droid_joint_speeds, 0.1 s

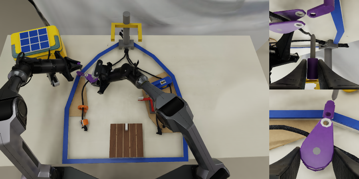R joints 34 147 -119 54 40 -75, 436 159 52, 16 73 -66, 97 -23 -2, 42. L joints 13 122 -81 -65 60 -70, 473 231 126, 41 -72 -57, 86 50 -2, 13. Camera 9 14 857, 42 -5 -90, -2 -100 5

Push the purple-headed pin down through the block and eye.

[0.00, 0.05, -0.06, -0.03, 0.02, 0.04, 1.00, 0.00, 0.00, 0.00, 0.00, 0.00, 0.00, 1.00]
